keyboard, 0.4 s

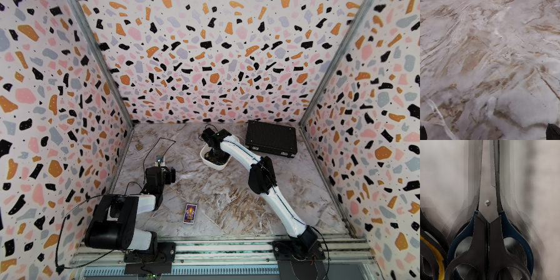R 60 841 567, 10 98 19, 85 1 -52, 18. L -239 800 485, -8 46 88, 99 10 4, 92. Camera 880, 0 76 65, 100 0 0

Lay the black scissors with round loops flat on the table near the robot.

R> a1 r1 w1 x18
